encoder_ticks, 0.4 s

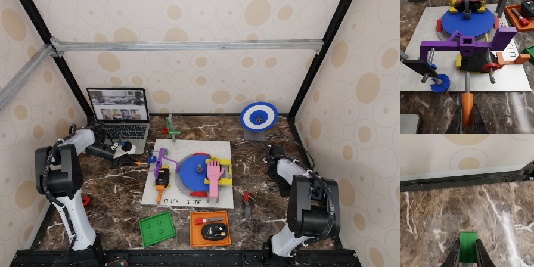R joints -6 92 51 -46 41 87, 244 -444 66, -6 -64 -77, -100 10 -1, 20. L joints 9 119 86 -69 51 108, 364 228 96, -1 -79 -62, -100 5 -4, 12. Camera -135 -54 879, 65 0 -76, -1 -100 0
1975,3094,2627,1527,2513,3037,20,2149,3398,3028,1258,2626,3280,12

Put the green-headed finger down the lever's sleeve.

2091,3176,2760,1421,2518,3120,0,2149,3398,3028,1258,2626,3280,0
